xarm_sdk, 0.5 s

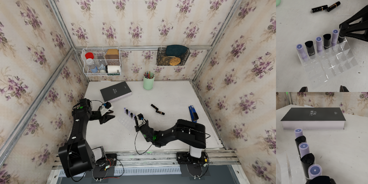R 251 69 109, 87 45 -19, 46 -89 -1, 20. L 242 235 184, 34 -76 -55, -91 -41 0, 35. Camera -135 70 879, 64 -2 -77, -2 -100 1
right.set_servo_cartesian([251.2, 68.6, 109.3, -176.0, -79.0, 23.4])
right.set_gripper_position(184)
left.set_servo_cartesian([241.9, 235.4, 184.3, 179.9, -56.5, -65.9])
left.set_gripper_position(314)

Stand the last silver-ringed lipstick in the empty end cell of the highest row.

right.set_servo_cartesian([251.3, 67.2, 95.2, -181.1, -77.3, 28.4])
right.set_gripper_position(120)
left.set_servo_cartesian([241.8, 235.4, 184.5, 179.8, -56.5, -65.8])
left.set_gripper_position(319)
